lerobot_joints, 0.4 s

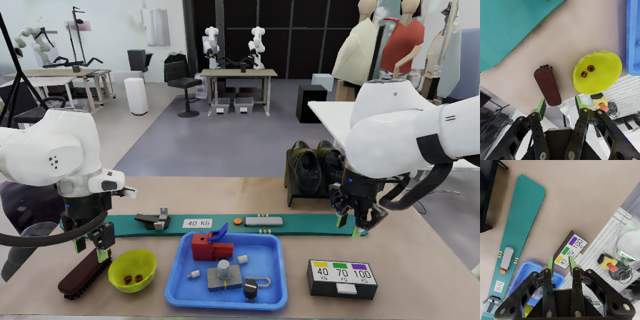R joints 23 -22 -1 -145 -1 124 84, 385 -254 151, 1 0 -100, -85 -53 0, 32. L joints -28 -21 20 -150 9 120 9, 355 362 90, -17 5 -98, -39 -92 3, 65. Camera -99 1 590, 88 1 -47, 1 -100 0
{"right_j1.pos": 22.8, "right_j2.pos": -22.0, "right_j3.pos": -0.7, "right_j4.pos": -145.1, "right_j5.pos": -0.7, "right_j6.pos": 123.8, "right_j7.pos": 84.5, "right_grip.pos": 40, "left_j1.pos": -27.6, "left_j2.pos": -20.8, "left_j3.pos": 19.8, "left_j4.pos": -149.9, "left_j5.pos": 9.4, "left_j6.pos": 120.4, "left_j7.pos": 9.1, "left_grip.pos": 80}

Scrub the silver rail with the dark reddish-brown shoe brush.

{"right_j1.pos": 22.8, "right_j2.pos": -22.0, "right_j3.pos": -0.7, "right_j4.pos": -145.1, "right_j5.pos": -0.7, "right_j6.pos": 123.8, "right_j7.pos": 84.5, "right_grip.pos": 39, "left_j1.pos": -25.5, "left_j2.pos": -17.4, "left_j3.pos": 21.0, "left_j4.pos": -146.0, "left_j5.pos": 10.0, "left_j6.pos": 116.1, "left_j7.pos": 6.5, "left_grip.pos": 85}
